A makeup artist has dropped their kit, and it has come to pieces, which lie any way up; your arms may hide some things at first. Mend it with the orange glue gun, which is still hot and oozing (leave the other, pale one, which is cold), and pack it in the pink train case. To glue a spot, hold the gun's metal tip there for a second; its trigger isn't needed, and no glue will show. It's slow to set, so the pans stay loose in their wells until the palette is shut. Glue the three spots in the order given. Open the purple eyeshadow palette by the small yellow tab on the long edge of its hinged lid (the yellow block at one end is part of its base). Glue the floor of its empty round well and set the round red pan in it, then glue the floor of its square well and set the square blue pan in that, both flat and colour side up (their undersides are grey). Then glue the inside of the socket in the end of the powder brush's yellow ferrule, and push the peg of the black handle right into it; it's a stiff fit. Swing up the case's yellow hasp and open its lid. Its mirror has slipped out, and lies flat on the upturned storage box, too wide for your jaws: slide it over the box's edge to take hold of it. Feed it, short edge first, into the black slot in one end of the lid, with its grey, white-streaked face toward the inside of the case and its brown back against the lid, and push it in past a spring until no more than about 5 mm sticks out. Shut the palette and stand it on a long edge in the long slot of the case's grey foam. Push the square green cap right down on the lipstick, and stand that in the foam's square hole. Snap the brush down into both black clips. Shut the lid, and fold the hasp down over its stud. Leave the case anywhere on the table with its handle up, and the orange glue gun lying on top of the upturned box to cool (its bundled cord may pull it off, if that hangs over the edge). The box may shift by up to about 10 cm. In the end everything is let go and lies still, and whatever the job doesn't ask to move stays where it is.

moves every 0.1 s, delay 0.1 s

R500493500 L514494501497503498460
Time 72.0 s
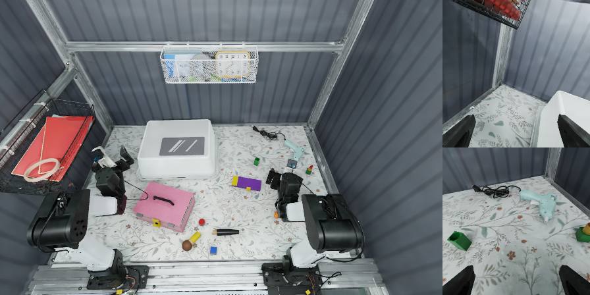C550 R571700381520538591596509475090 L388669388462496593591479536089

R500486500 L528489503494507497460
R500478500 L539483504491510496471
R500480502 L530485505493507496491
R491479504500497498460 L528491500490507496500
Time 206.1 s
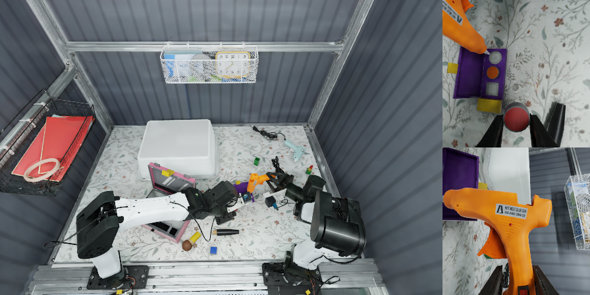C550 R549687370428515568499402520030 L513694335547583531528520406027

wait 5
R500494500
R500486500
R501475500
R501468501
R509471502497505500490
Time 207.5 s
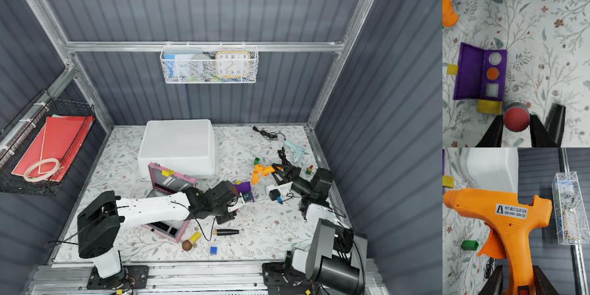C550 R554671370435513575499401516030 L515695337548582530528518406027

R534511502495519502490 L526507528493503493500
R535511500496519501490 L528505528492505492500
R533508499497518501490 L528503525493505491500
R535505499499519500490 L526506526493506491500
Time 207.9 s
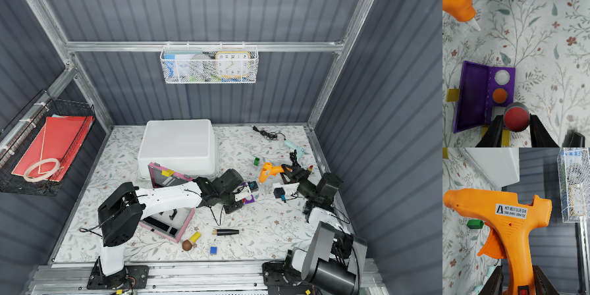C550 R564673371449515585503402520030 L523698347553581524528510404027

R535505498499519500490 L522508525493506491500
R533506497499518500490 L522508524494506491500
R532505496500518500490 L515510516495505493500
R529504496500516500490 L510510508497504494500
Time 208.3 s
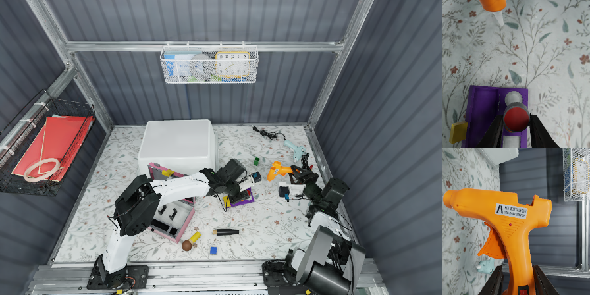C550 R573674369463516592506402520030 L529702356558580518526503403027

R527504495500515500490 L508509502498504495500
R524502496501513500490 L508508502499503496500
R520502497501511500490 L505508502499503497500
R515503498500508500490 L504509502499502497500
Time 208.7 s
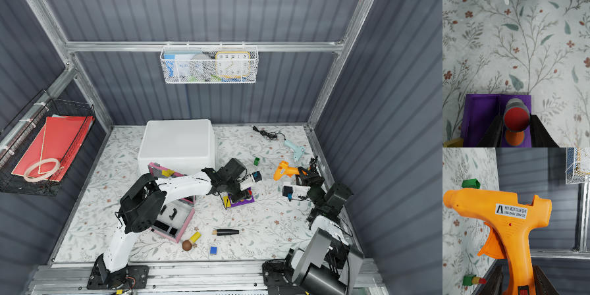C550 R579675368474516595509402519030 L530705356560579515524500403027

R510501499500506500490 L503509502500502497500
R508501499500505500490 L502509503500501497500
R506502499501504500490 L501510502
R506503499500503500490 L499513500
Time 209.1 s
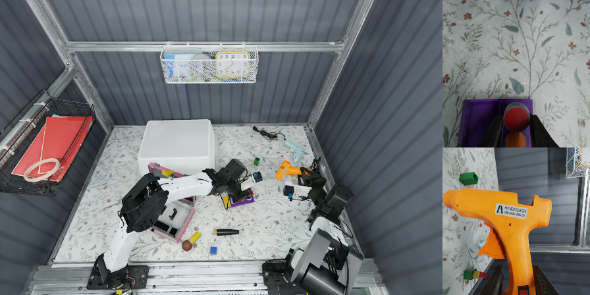C550 R581675368476515596510402518029 L531705357561577516524501403027

R506503499500503500490 L497515499
R505503500 L496514499
R503502500 L496513498
R502503500 L497511499
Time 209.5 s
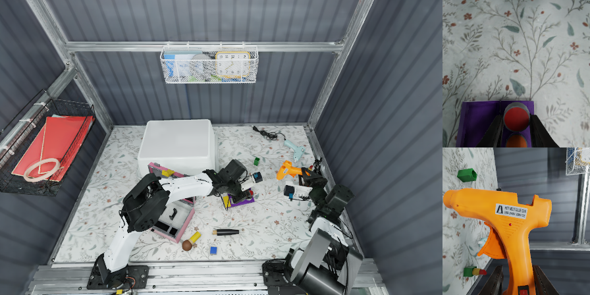C550 R582675368478515596510402517029 L532706357562577516524501403027

R501502500 L497510498
L496510498
L496510498
L497509499
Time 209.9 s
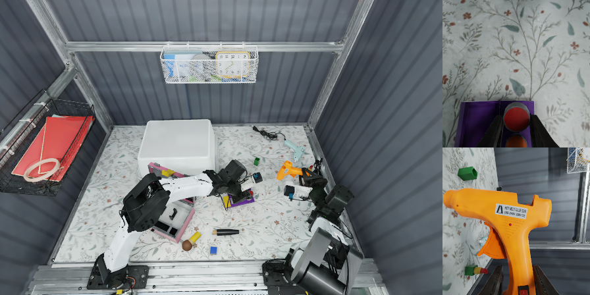C550 R582675368479515597510402518029 L531707357562577515524501403027

L498506499
L500502499
hold
hold
